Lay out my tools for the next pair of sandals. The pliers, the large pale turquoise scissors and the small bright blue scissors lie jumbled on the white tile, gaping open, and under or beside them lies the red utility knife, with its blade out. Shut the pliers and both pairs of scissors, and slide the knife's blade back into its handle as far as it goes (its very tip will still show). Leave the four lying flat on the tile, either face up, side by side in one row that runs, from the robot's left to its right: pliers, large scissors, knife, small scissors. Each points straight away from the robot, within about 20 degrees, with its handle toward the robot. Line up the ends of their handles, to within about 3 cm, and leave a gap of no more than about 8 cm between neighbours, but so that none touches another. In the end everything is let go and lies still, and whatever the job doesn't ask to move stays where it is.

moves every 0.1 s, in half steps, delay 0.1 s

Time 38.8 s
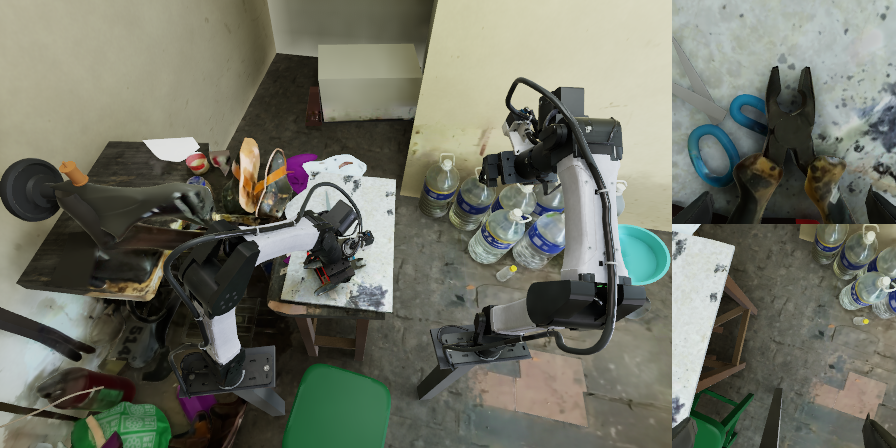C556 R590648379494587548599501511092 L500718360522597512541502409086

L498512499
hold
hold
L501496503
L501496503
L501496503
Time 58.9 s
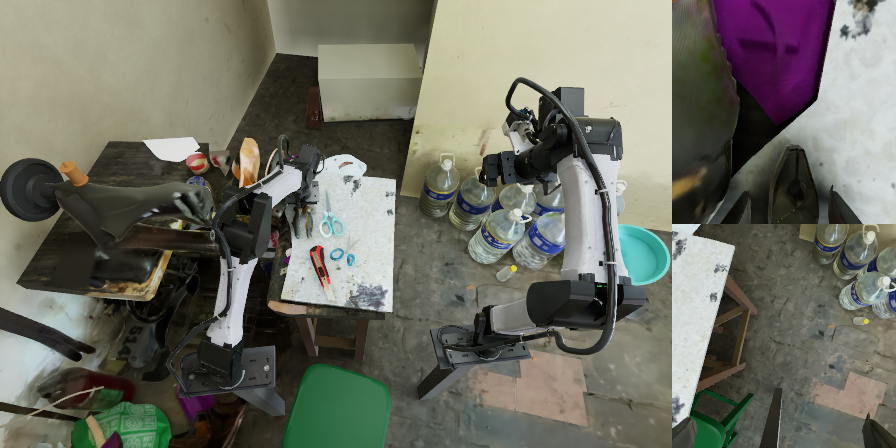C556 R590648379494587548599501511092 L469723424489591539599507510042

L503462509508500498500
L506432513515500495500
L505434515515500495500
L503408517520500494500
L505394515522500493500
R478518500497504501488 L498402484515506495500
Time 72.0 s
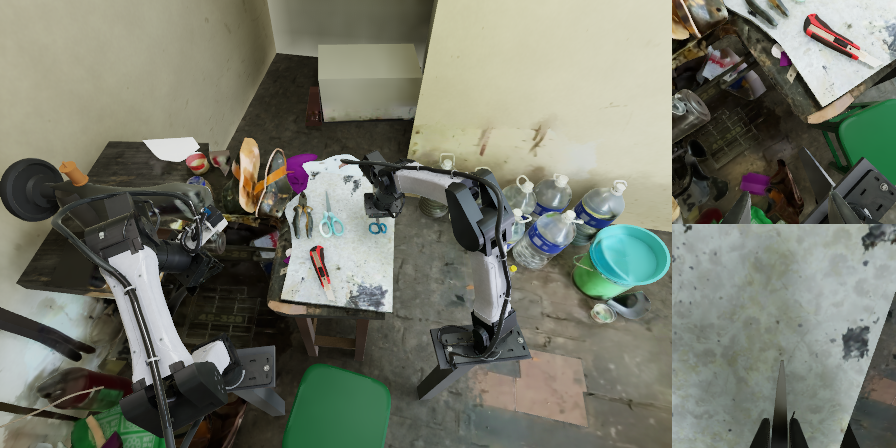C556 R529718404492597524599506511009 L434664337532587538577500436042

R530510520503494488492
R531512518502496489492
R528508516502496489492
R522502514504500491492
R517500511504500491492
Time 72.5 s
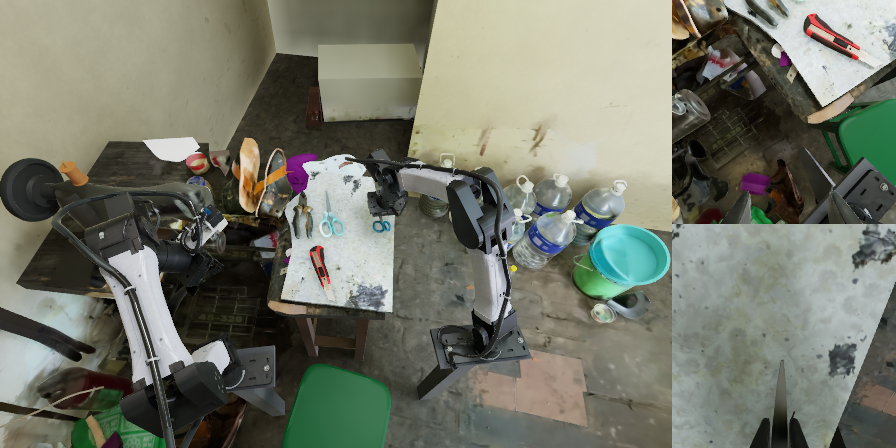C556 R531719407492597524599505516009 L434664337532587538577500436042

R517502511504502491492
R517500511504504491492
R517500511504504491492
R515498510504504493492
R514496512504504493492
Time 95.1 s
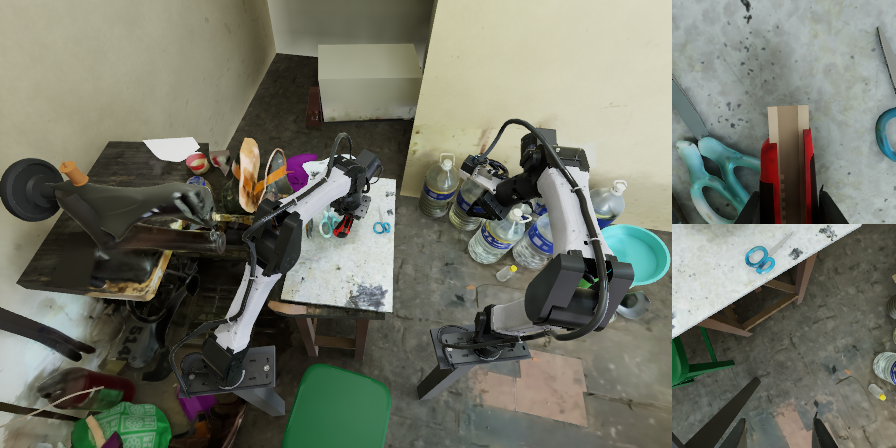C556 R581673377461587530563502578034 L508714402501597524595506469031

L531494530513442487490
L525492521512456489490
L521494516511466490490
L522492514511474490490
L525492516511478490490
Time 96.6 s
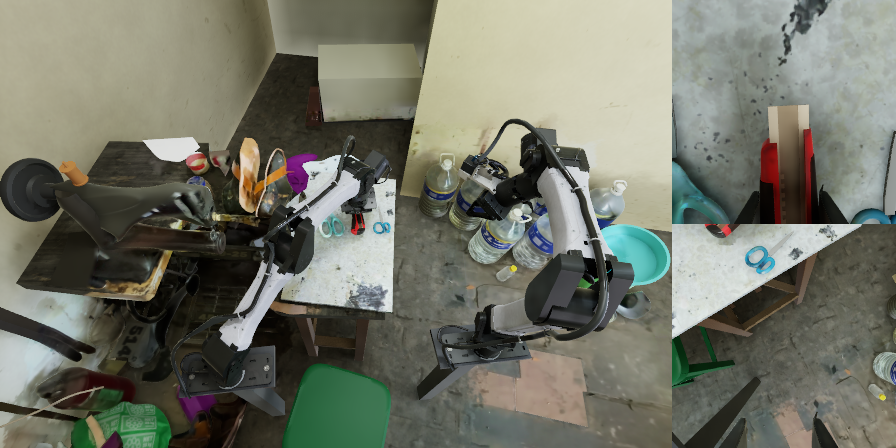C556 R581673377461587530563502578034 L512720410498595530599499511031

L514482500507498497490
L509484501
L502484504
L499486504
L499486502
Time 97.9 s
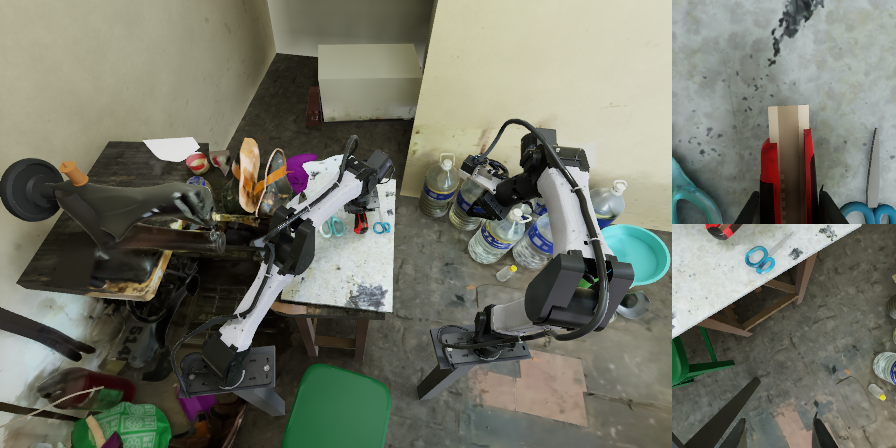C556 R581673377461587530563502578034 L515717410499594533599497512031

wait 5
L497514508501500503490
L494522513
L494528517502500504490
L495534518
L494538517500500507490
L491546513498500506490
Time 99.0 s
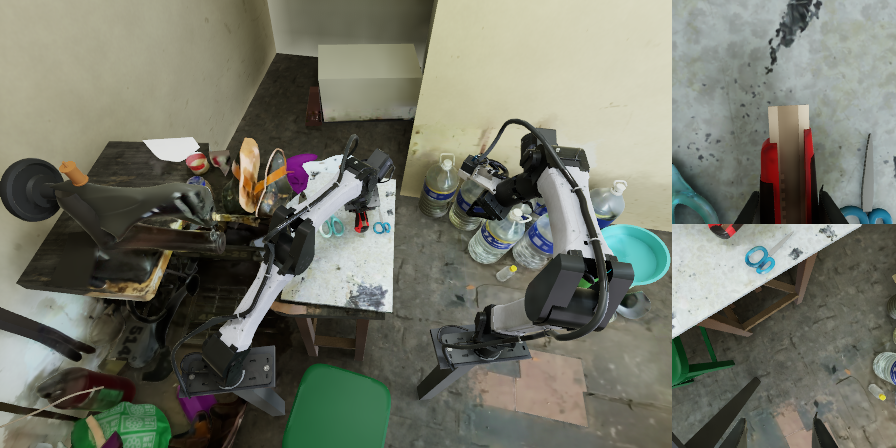C556 R581673377461587530563502578034 L515717411499593536599496512031

L491554511497500508490
L488562507496500507490
L484570502492500509490
L484568499492500509490
L484560499492500509490
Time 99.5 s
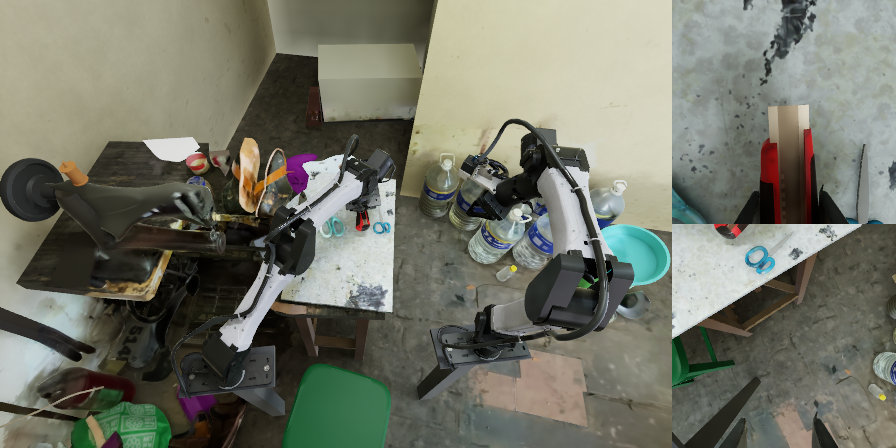C556 R581673377461587530563502578034 L516717413500592538599495513031

L485558497492500509490
L484554499492500509490
L485554497492502509490
L485554497492502509490
L487548498493500507490
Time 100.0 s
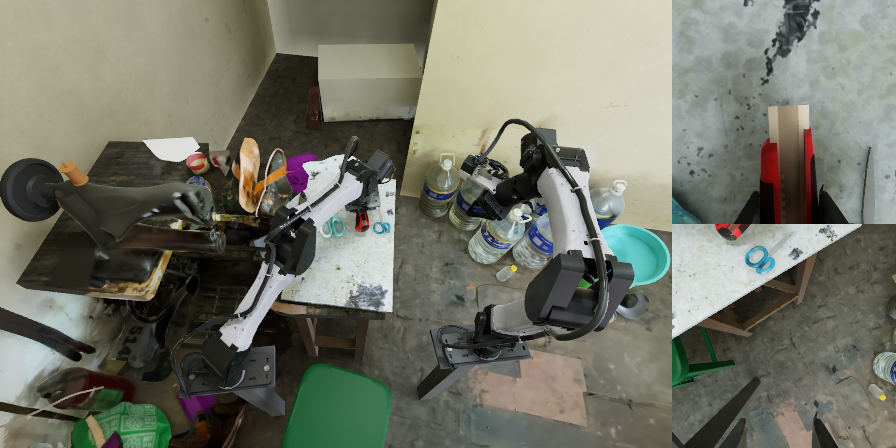C556 R581673377461587530563502578034 L515720413499593537599496513031

L491534499495500504490
L496514499
hold
hold
hold
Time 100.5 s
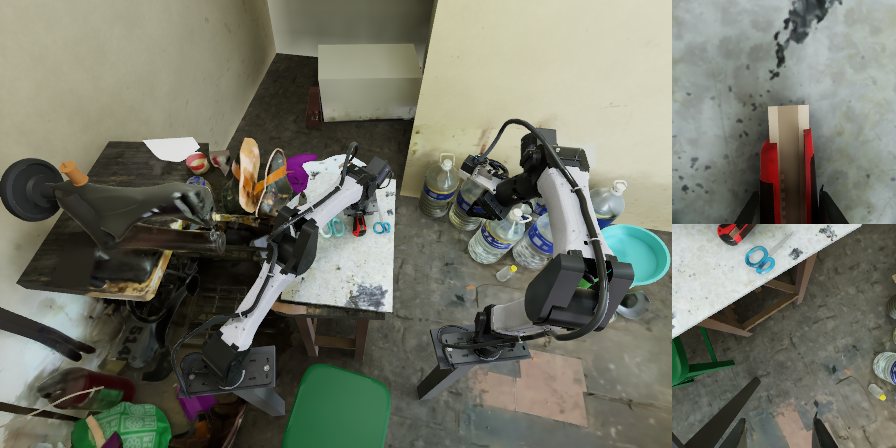C556 R581673377461587530563502578034 L514725413496594535599499512031

hold
hold
L501496498
L500494500
L500492500
L501492498
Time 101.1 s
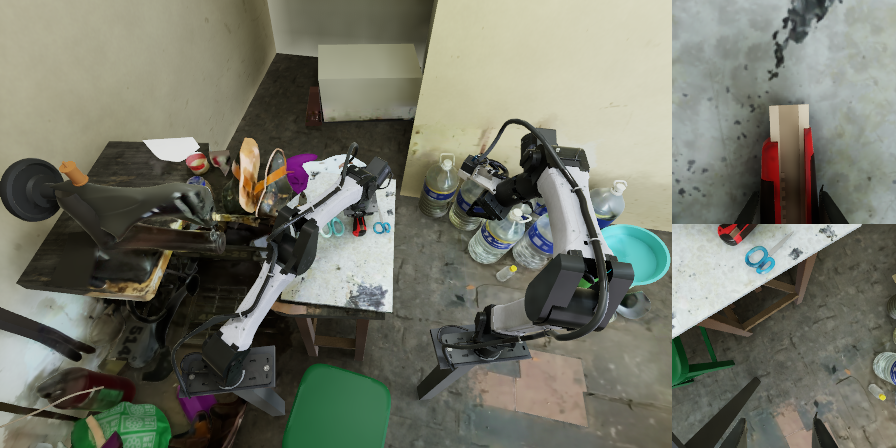C556 R581673377461587530563502578034 L514726413496594535599499512031

L500492500
L501492498500500500517
L501492498500500500517
L502492501500500500515
L503492502
L504492505
L507494507
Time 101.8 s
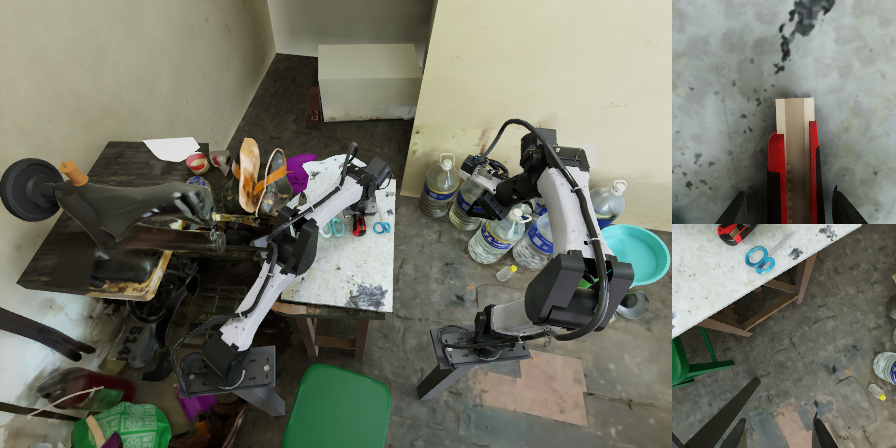C556 R581673377461587530563502578034 L513725412495594534599500512047

L508466510507500493500
L510436514511500490500
L513412513515500488500
L513384516520500484500
L503384488519500489500
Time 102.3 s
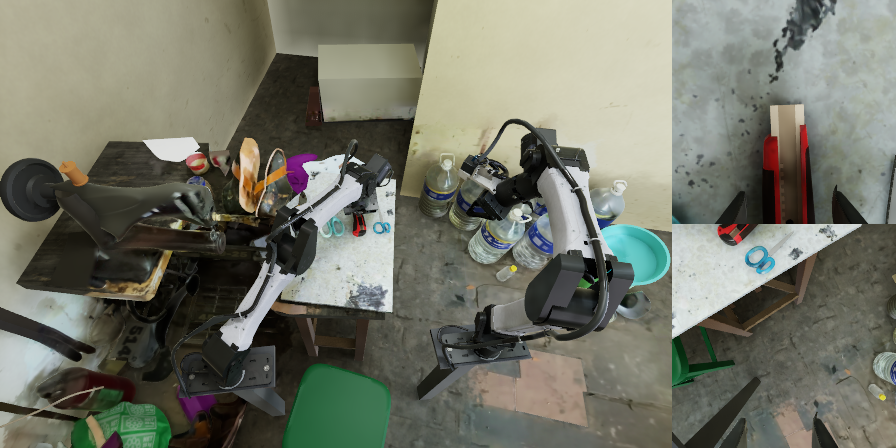C556 R581673377461587530563502578034 L514721413497593536599498512047

L491400456518502495500
L479428426512502503500
L486462441506500506500
L491472437505500508500
L483476431506500509500
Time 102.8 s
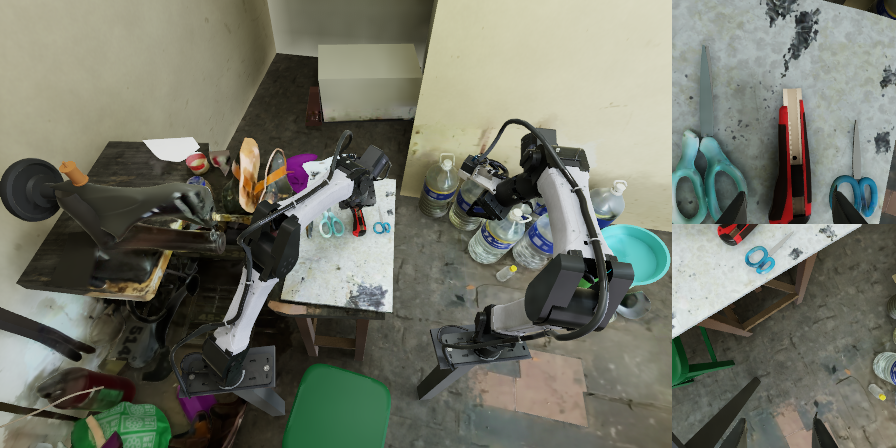C556 R581673377461587530563502578034 L511705407501589545599494511047

L478466424509500508500
L487458444509500504500
L490460453511498502500
L488474456507498504500
L486482455506498506500
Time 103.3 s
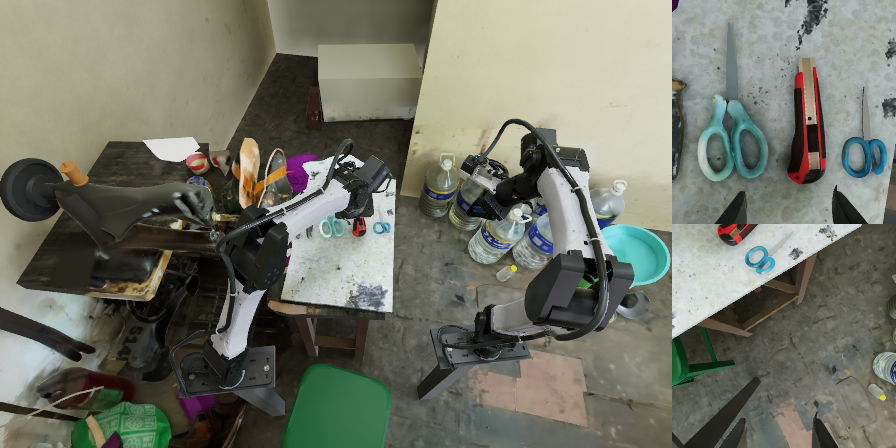C556 R581673377461587530563502578034 L508700395497588548600498510047

L490482460505498503500
L490482465505498503500
L491484470
L493486471
L493488471
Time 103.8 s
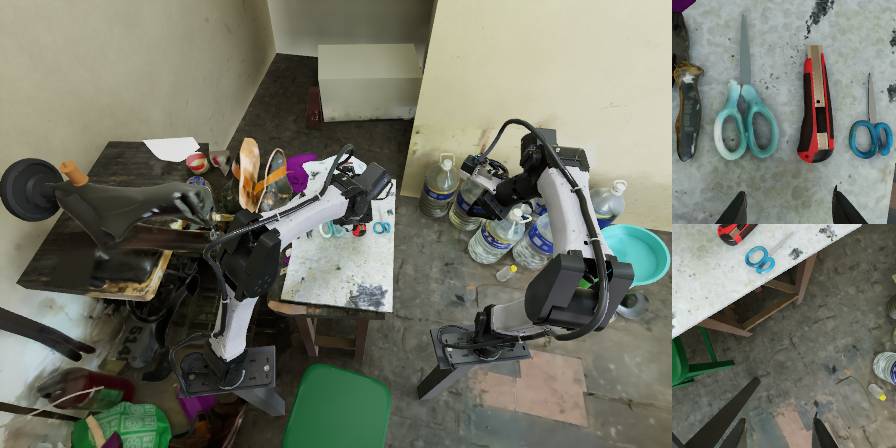C556 R581673377461587530563502578034 L507697390495587550600500509047

L493488471503498502500
L493488471
L494492477
L493494481
L494498484
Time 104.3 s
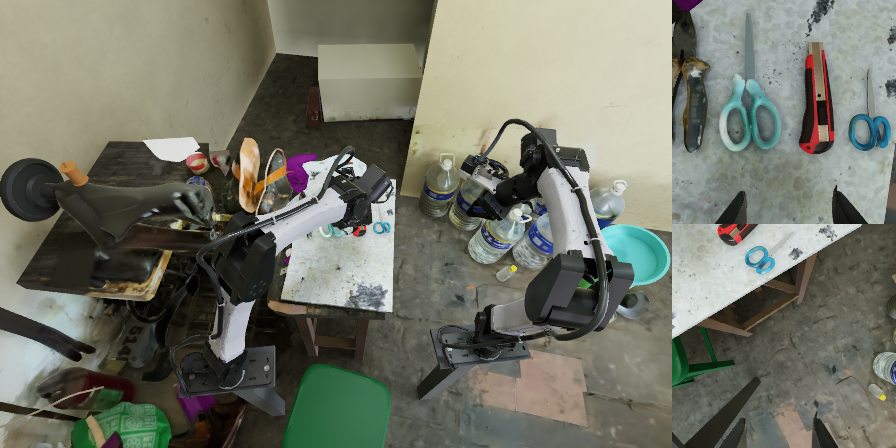C556 R581673377461587530563502578034 L506695388495586551600500510047

L494498484
L494498484
L497498483
L498496489
L500498493
L498500496
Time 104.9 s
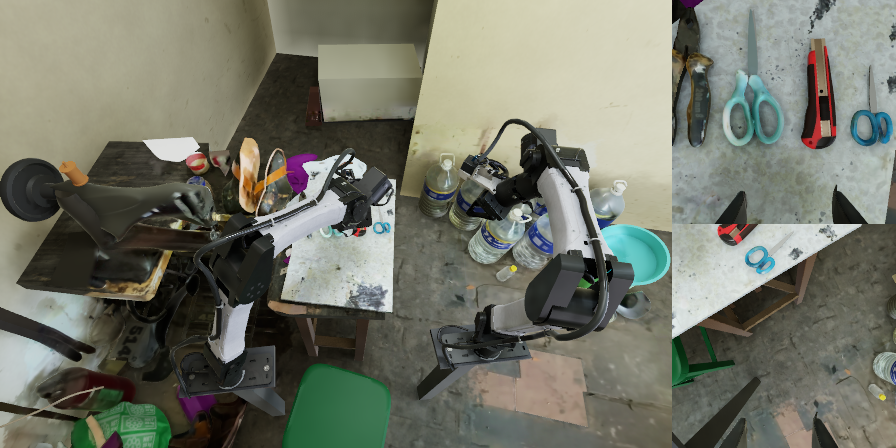C556 R581673377461587530563502578034 L506695386494586551599500510047

hold
hold
hold
hold
hold
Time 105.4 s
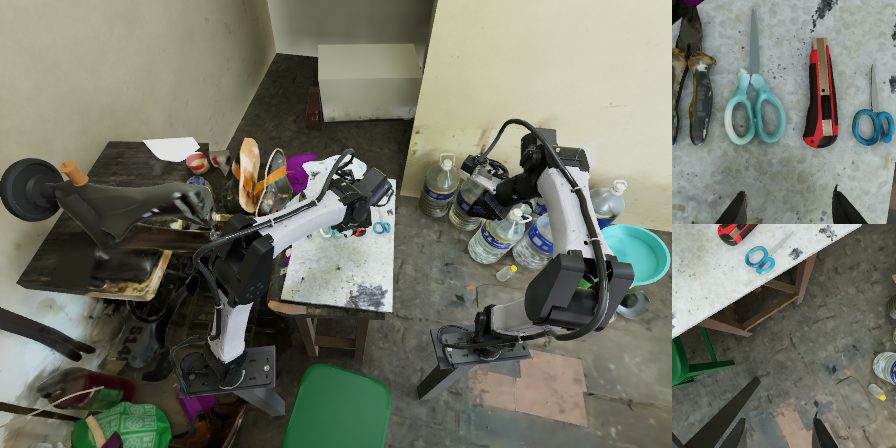C556 R581673377461587530563502578034 L505695386494586551599501511047

hold
hold
hold
hold
hold
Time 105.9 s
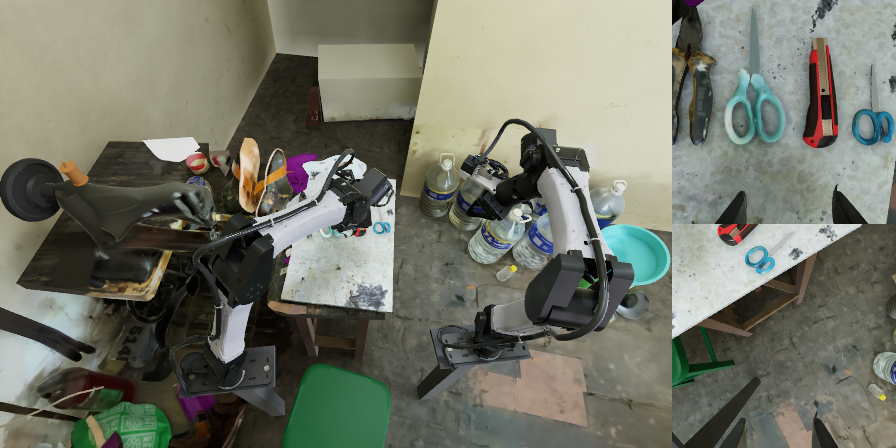C556 R581673377461587530563502578034 L505695386494586551599501511047

hold
hold
hold
hold
hold
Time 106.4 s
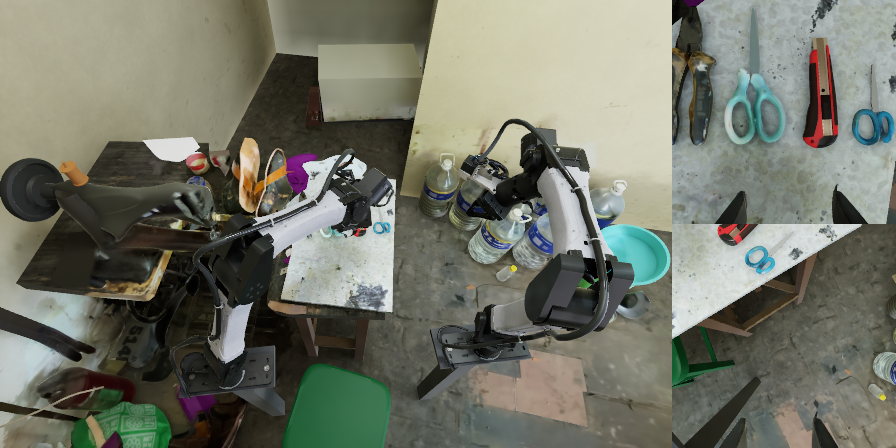C556 R581673377461587530563502578034 L505695386494586551599501510047

done
